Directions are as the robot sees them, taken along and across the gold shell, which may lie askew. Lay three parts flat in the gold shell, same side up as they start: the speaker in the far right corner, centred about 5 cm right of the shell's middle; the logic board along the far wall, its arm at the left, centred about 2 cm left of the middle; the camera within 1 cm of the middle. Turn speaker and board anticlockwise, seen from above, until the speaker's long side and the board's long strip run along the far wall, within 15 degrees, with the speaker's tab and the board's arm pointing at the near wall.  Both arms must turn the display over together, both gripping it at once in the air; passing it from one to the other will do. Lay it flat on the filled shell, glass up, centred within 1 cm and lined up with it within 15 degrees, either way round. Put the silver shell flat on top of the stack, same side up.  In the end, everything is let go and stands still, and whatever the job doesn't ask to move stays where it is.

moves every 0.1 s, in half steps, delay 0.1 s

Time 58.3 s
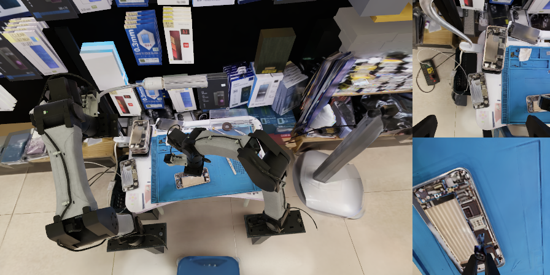C560 R483723341493600503513497599009 L415658349498590544599497511092

R505506469493484497500
R509506472493488497500
R510506478493492497500
R512506478493492497500
R512506478493494497500
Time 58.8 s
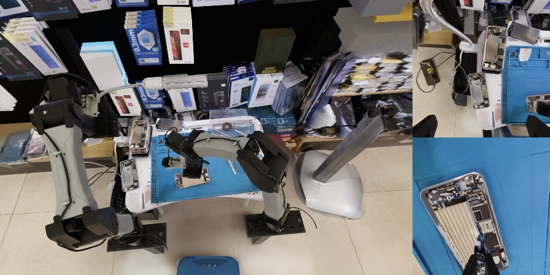C560 R482723339493600503508497600009 L415658349498590544599497511092

R512506478493494497500
R511504480493494497500
R508500486496496499500
R503498491
R505498493
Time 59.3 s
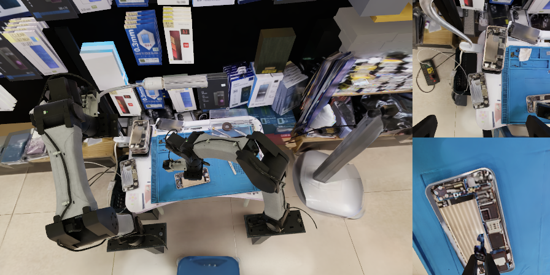C560 R483724337494600501505499600009 L415658349498590544599497511092

R504496497
R502494500
R500496500
hold
hold
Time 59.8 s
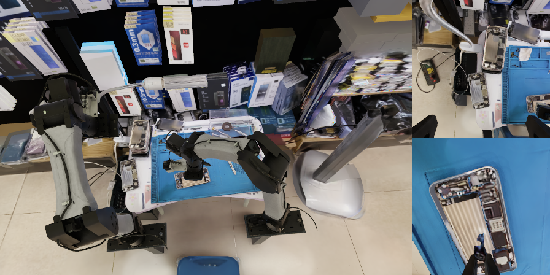C560 R483724336494600501504499600009 L415658349498590544599497511092

hold
R500506498
R500512498
R499516496
R500522498
R498526500
R494528503
R492526503
R492524503
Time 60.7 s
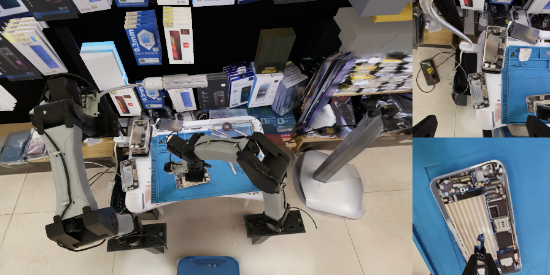C560 R484726335495600500504500600009 L415658349498590544599497511092

R493522505
R492520503
R494520503
R494520503
R496520503
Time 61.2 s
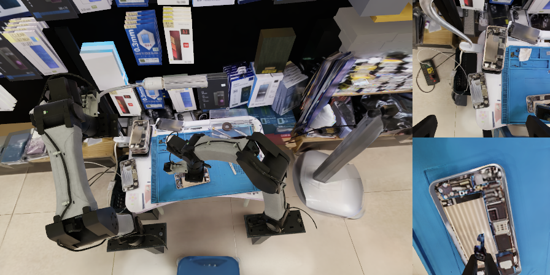C560 R484726336493600501504499600009 L415658349498590544599497511092

R500518502
R500510500
hold
hold
hold
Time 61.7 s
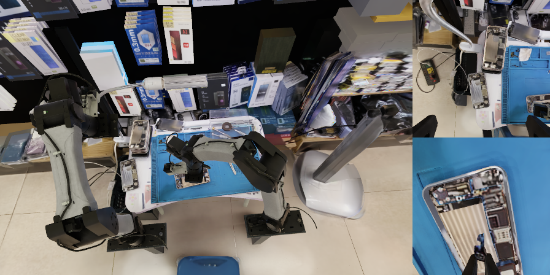C560 R483728336494600500504500600009 L415658349498590544599497511092

hold
R500500500500500500508
R500500500500500500508
R500500502500500500506
hold
hold
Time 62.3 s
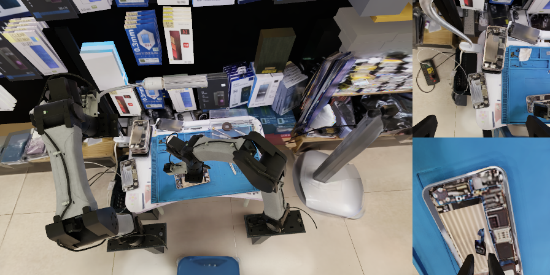C560 R483728336494600500504500600016 L415658349498590544599497511092

hold
R500478502
R498456502
R485446529499502506500
R475440555500504512500
R477450553498504513500
R484472560496504513500
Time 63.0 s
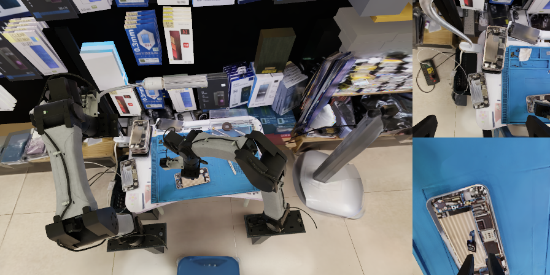C560 R479722340489599503506498600016 L415658349498590544599497511092

R484486562494502511500
R474486573494500515500
R465482583497500519500
R463480583500500522500
R461480582500500522500
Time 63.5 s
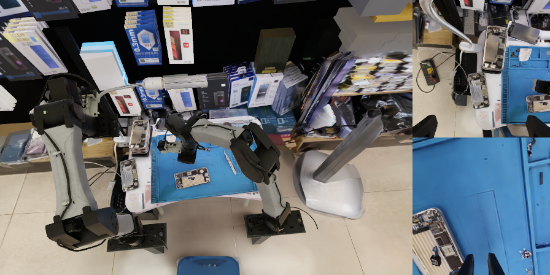C560 R474721354480598502511500599016 L415658349498590544599497511092

R458482586500500524510
R455484591500500524510
R460486584502500524505
R460488584502500522519
R458488586504500522519
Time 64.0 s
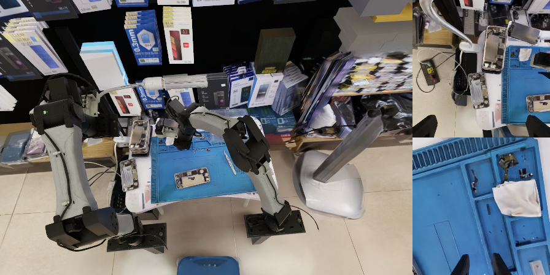C560 R467722370470595502515503599030 L415658349498590544599497511092

R459488582504498522510
R465492581503500520519
R465494583501500520519
R469492578501500520510
R475494569501500516518
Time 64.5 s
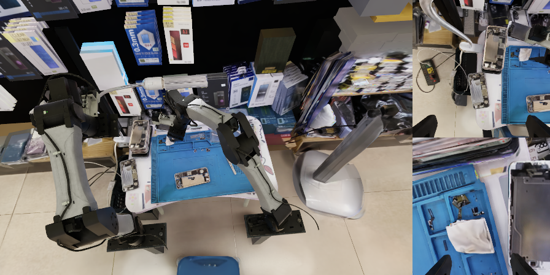C560 R458723386459591505517502598062 L415658349498590544599497511092

R483494554498498513518
R485494545498498513509
R490494536498498511500
R497494529497498507500
R500492524499498506500
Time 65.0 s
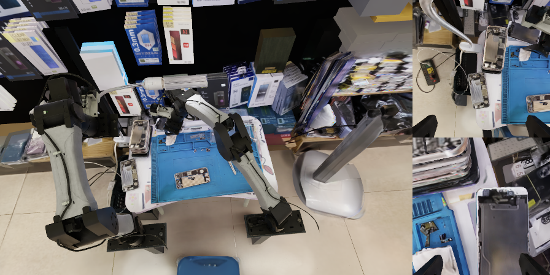C560 R452724396452588507519503598080 L415658349498590544599497511092

R503494520499498504508
R505494517497498505508
R502494522499498506500
R504496524
R506496521
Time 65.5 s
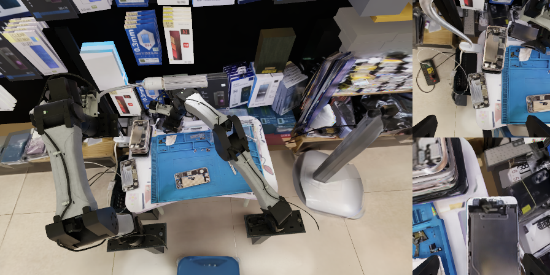C560 R451724399450587507519503598087 L415658349498590544599497511092

R505494519
R510494509
R514496502
R513494502
R511492504
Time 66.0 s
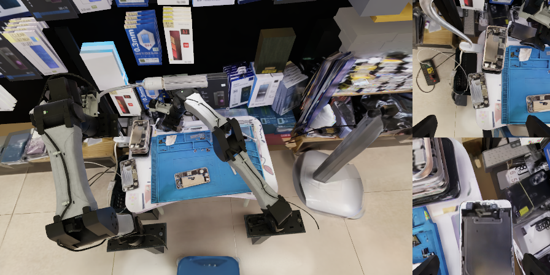C560 R450725401450586507519503598087 L415658349498590544599497511092

R509492507
R509494507
R505494505
hold
hold
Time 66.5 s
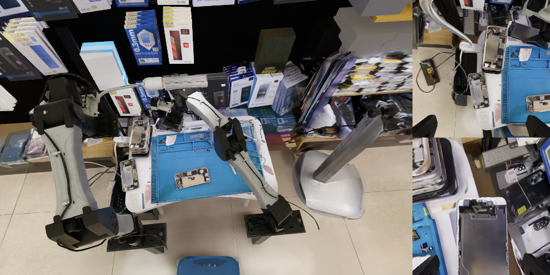C560 R451723403449586506518504598087 L415658349498590544599497511092

R497504496
hold
hold
hold
hold
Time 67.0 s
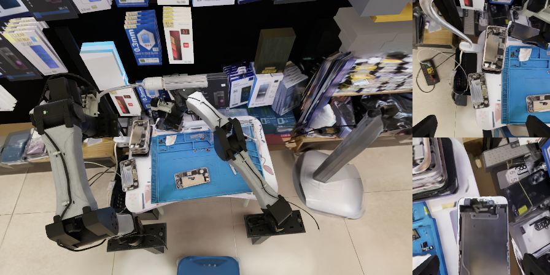C560 R451724402449586506518504598087 L415658349498590544599497511092

hold
R500510500500502502500
R502518502
R502516502
R494482513509502507500
R498488513509502505500
R500494512509502503500
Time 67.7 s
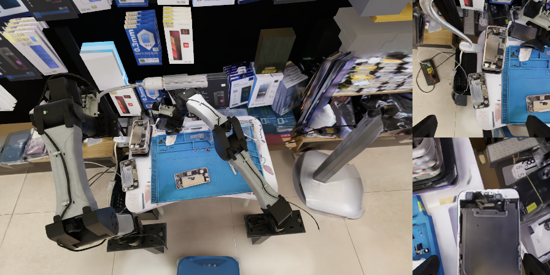C560 R452729401449586502518508598087 L415658349498590544599497511092

R502498512508502501500
R502504512508502499500
R506508511508504499500
R508508509506504497500
R509504507506504497500
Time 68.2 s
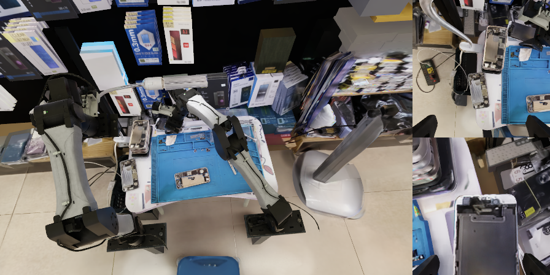C560 R451730402447584504517506598087 L415658349498590544599497511092

R511496502503504493500
R510496500503502493500
R511496502503502493500
R513494502503504493500
R511496502503504493500
R511496502503502493500
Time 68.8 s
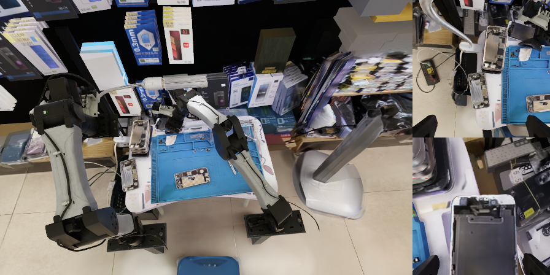C560 R451731402446584504517506598087 L415658349498590544599497511092

R511496502
R509494503
R506494501
R504496499
R502496500
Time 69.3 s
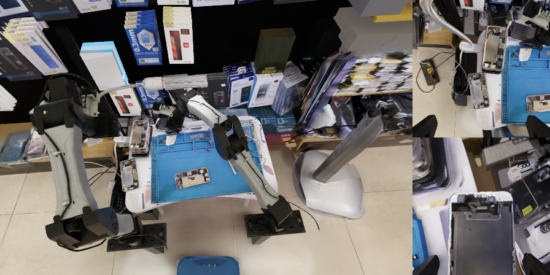C560 R452731403448585505518505598087 L415658349498590544599497511092

R500496500
R500496498
R498496498
R498496498
R498496498
hold
R498500500
R498502500
R498502500500500502471
R498502500500500502471
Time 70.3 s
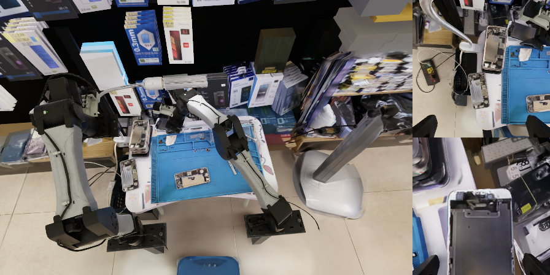C560 R452731402449586506518504598074 L415658349498590544599497511092

R498502500500500502485
R496502501500500502493
R496504501500500502493
R496504501500500502493
R498488502
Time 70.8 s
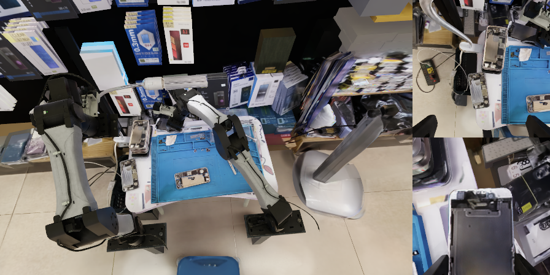C560 R452731402449586506518504598066 L415658349498590544599497511092

R498472502
R504454501
R508434501504502501490
R510420500507502503490
R514406498507504505504
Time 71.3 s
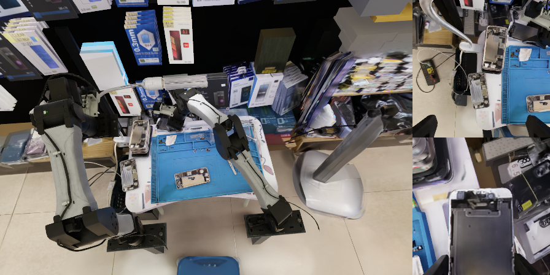C560 R454729401451587505519505598066 L415658349498590544599497511092

R517414479507502507500
R516432463507502507500
R513450455505504507490
R498454464510504512490
R489456471500514522504 L514508502500502488500
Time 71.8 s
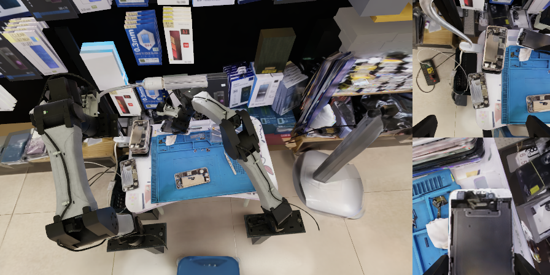C560 R462720390455589503520507598066 L415658349498590544599497511092

R482456467489520528500 L529516503500502476500
R478452463482526538500 L549526504501504461500
R474450456475528545490 L561534504501504449500
R474446454474528549504 L568532507502502443500
R471438458475530555500 L571522512508502442500
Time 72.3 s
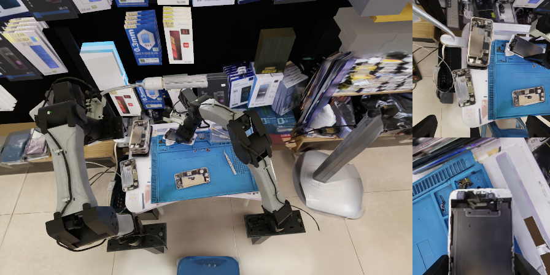C560 R466720379449586498531520593066 L422663349514591540598481509092

R469434461478530559500 L575516514512502439500
R472430464480530560490 L575514514512502439500
R472424476480530562490 L575510514514502439500
R473420486482528564504 L574508516514502439500
R477416496480528562500 L574506516514502437500
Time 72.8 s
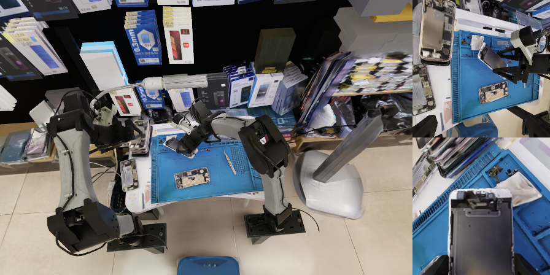C560 R469717365430572497543545578066 L436672349546580539584447509092

R479414497478528561500 L576504517514502437500
R480410499478526559500 L576502517514504437500
R481408497476526559490 L578500517514504437500
R486406498475524557490 L578498517516506436500
R487404498475524557504 L580496515515506435500
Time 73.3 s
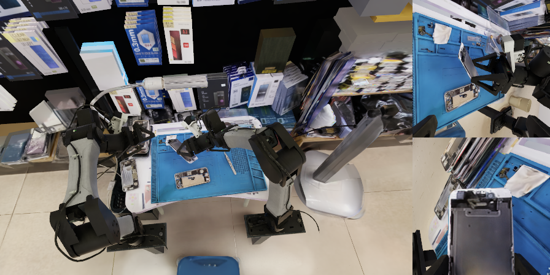C560 R470713360417556501545566560066 L446679350568561540563423511092

R491402497477524557500 L574492516516506436500
R493402497477524557500 L568486517518506440500
R495400497479522556490 L558478517519506446500
R496398499479522556490 L551474516518506452500
R499396496481522556504 L543468515519506458500
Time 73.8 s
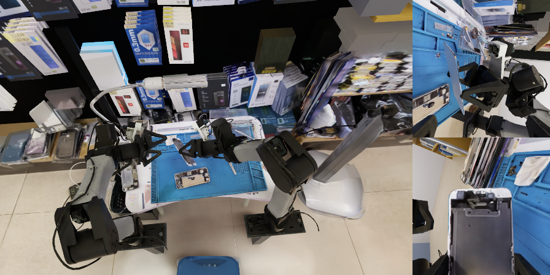C560 R473706355407537510538587533066 L459687351585533542532406511092

R501396494481524556500 L539466512518508464500
R503396493481524556500 L534466510519508468500
R502396498485526553490 L532468509517508471500
R497406507493520544490 L523474504514508477500
R495408505497518541504 L520476501513508482500
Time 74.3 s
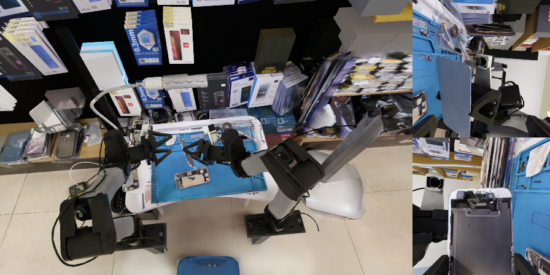C560 R476700351404521520523597510066 L465687353589517542515402509092

R497414505498516537500 L518474499514506485500
R500424500498516535500 L520484497512508488500
R500426500499514533500 L517490495510506488500
R497432505505510528500 L511488496509506492500
R499432504505510528490 L513490494509506490500
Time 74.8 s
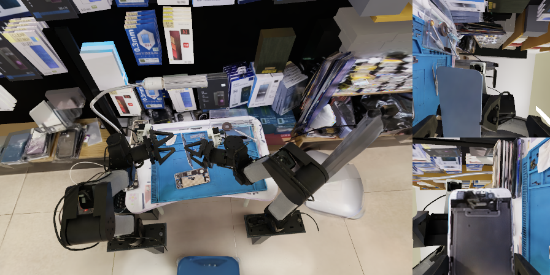C560 R477695350405512527513599499066 L467686354590509542507400506092

R498434502503510528490 L517492493510506488500
R502434498501512528504 L521500492508506486500
R500436500504510526500 L517496491509504490500
R497438505508506523500 L509482494511502494500
R495442507512504520500 L504480497514500498500
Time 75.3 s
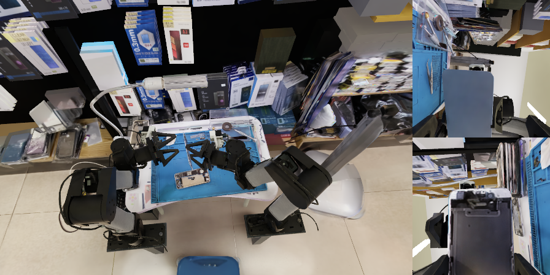C560 R479692349406508533506600493066 L470688354592503540501400507092

R495448507513502518500 L504488497508500499500
R495450505513502518500 L504494497
R495450505513502516490 L502496498
R494456503513500514504 L502498498
R494464503510500512500
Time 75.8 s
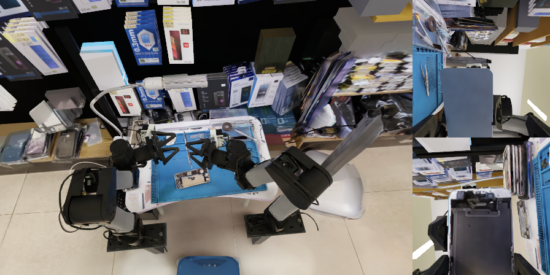C560 R478689349406504534502600494066 L470685354592501539500400503092

R496470503510500510500
R496480503507500507490
R497490505
R497498505502500500504
R497502505
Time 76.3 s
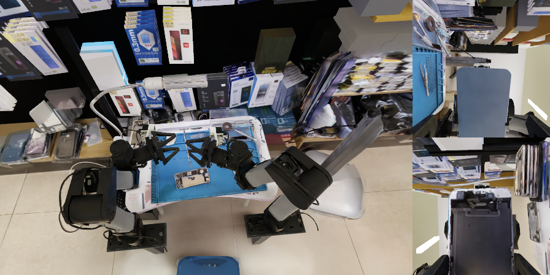C560 R478685349406498534497600498066 L470685354592501539500400502092

R497504505
R497504505
R498506502
R498506500500500498490
R500506500500500498504
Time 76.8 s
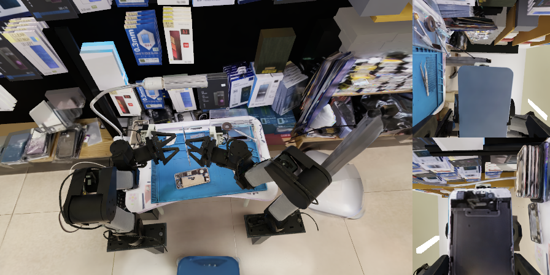C560 R478685350406497534497600499066 L470685354592501539500400502092

R500504500
hold
hold
R500502500500500498490 L509500505
R500502500500500498504 L520498509
L524496512
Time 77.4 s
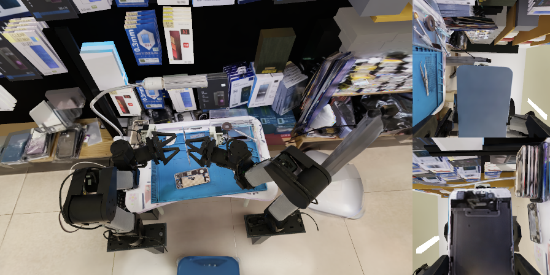C560 R478685350406498534497600499066 L471685353592501538500400502092

L523494516
L512494520
L510494521500494500500
L510492523500494500500
L512490520
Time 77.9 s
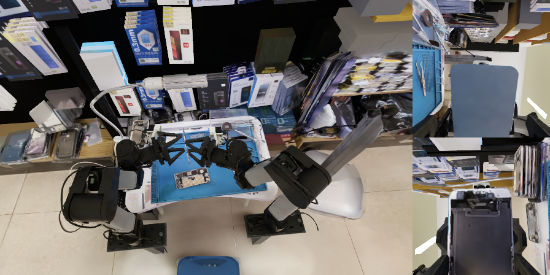C560 R478686350406499534498600498066 L476686353593501538500400503092

R500496500500500502490 L512490520
R500494500500500502504 L512490522
R500494500 L512492522
R500496500 L508490521
R502496500 L501490520
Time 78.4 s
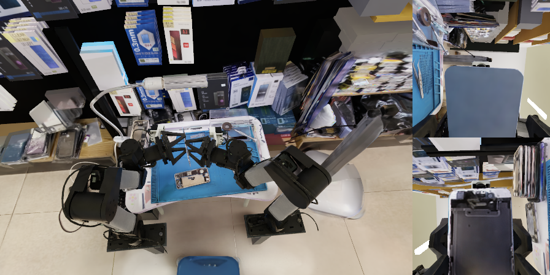C560 R478686350406499534498600498066 L479686354593501538500400503092

R502496500 L499490518
R500496500 L499490516
R500496498500500502490 L499490516
L498488514
R502496500500500502504 L498492513
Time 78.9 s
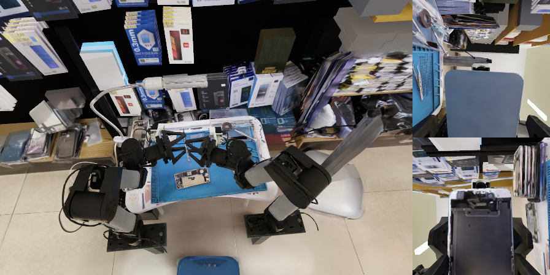C560 R478686350406499534498600498066 L479686355592501539500400503092

R502496500 L499496506
L499498504
hold
hold
hold
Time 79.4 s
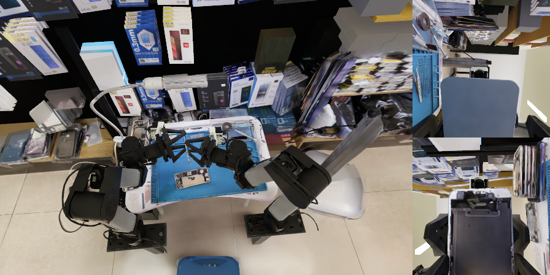C560 R478686350406499534498600497066 L479685356592501539500400503092

hold
hold
hold
hold
hold
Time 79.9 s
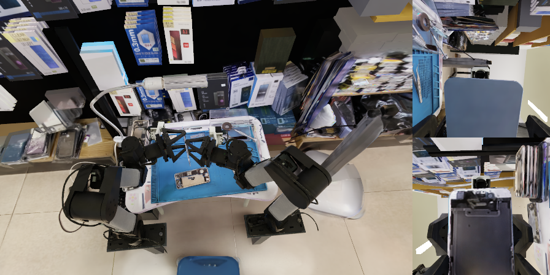C560 R478685350406498534497600498066 L479685356592501539500400503092

hold
L500498498502500500466
R500504498500500498490 L500498498502500500466
R500504498500500498504 L500498498502500500483
R500504498 L500498498502500500493
L500498498502500500493
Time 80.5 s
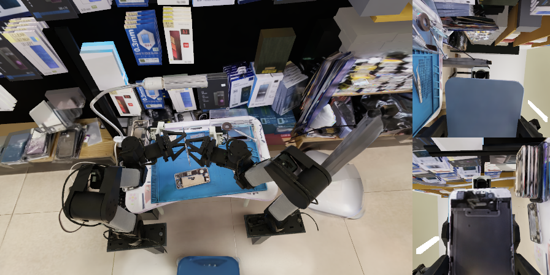C560 R478685350406498534497600498066 L479685356592501539500400503066

L500498498502500500492
R500504500500500498490
R500504500500500498504
hold
R500504500
R500504500
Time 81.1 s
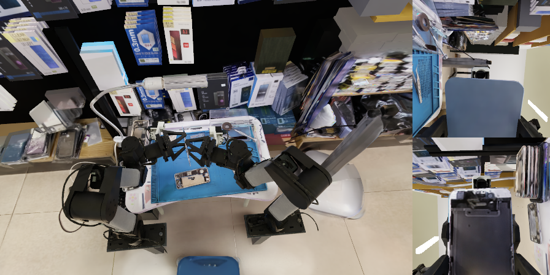C560 R478685350406498534497600499066 L479685356592501539500400502066

R500506500498500498490
R500506500498500498504
R500506500
R500506500
R500506500498500498490
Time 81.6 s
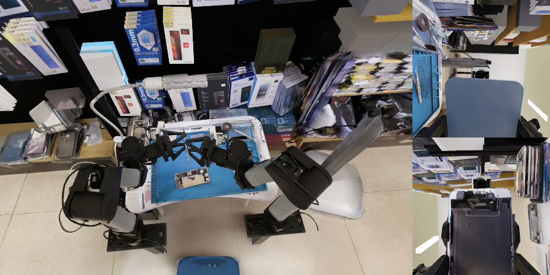C560 R478684350406498534497600499066 L479685356592501539500400502066

R500506500498500498504
R500506500
R500504500
R500504500498500500517
R500504500498500500517
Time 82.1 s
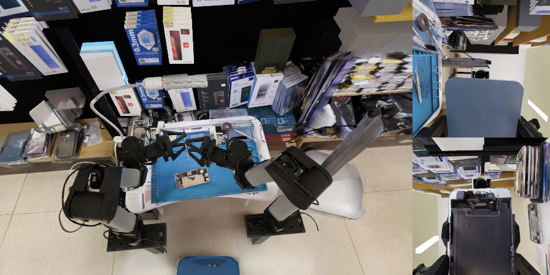C560 R478685350406498534497600499071 L479685356592501539500400502066

R500504500500500500511
hold
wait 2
R519504493
R540504487
R552504485506496489500
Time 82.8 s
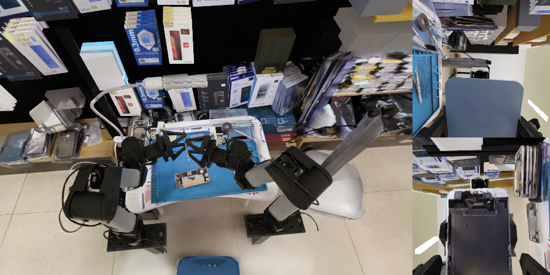C560 R480687349406500535499600497081 L479685356592501539500400502066

R555492489515492481500
R549496488523484468500 L503508495506508509490
R544518484523478456500 L505514491511514518490
R540534487520476448500 L506522485515522526490
R538530487521474446500 L509520482516530532490
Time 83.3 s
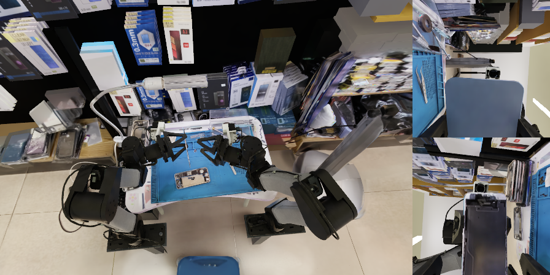C560 R491684350407510535514598510081 L479687355593505537507400497066

R540528483521474446500 L507520481518532531490
R541526481521474446500 L504524477514532532490
R543526478521474446500 L503532471509532531490
R545524476522472448500 L503532467507532531490
R542520475522472450500 L504530463509532531490
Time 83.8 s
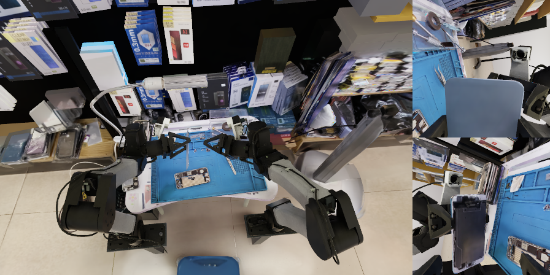C560 R499687352411533532541587525081 L480690355595519526524405481066

R538514473522474450500 L505530457509534531490
R534510476524476449500 L506534454510536533490
R538508483526478449500 L505540457508536535490
R540508487528480449500 L506546454506536537490
R540508487528482449500 L506546450507536539490
